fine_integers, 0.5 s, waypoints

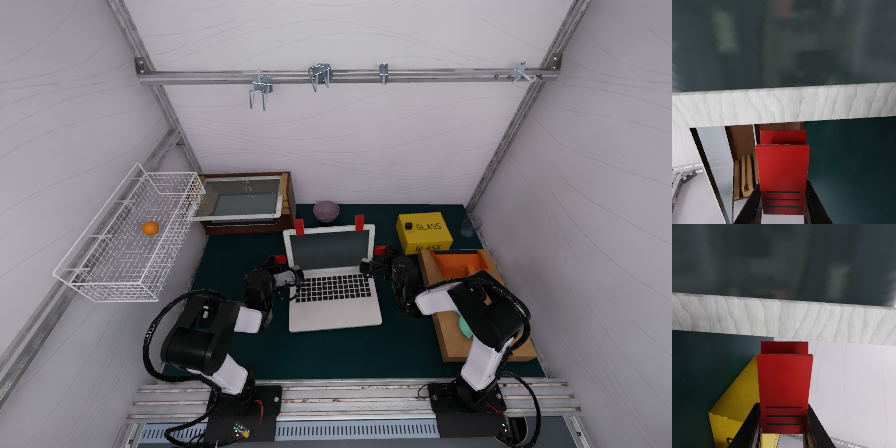R 427 -137 109, 97 8 -24, 24 6 97, 26. L 394 270 101, 96 6 -26, -26 2 -97, 27. Camera -134 52 890, 66 0 -75, -1 -100 0
42726,-13707,10892,13110,14726,11094,2554,39354,27017,10140,-13997,13718,-10125,2674

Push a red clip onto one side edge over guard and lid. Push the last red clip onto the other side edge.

42960,-13488,12473,13013,14042,11686,0,39989,27089,12270,-13800,12838,-10700,0
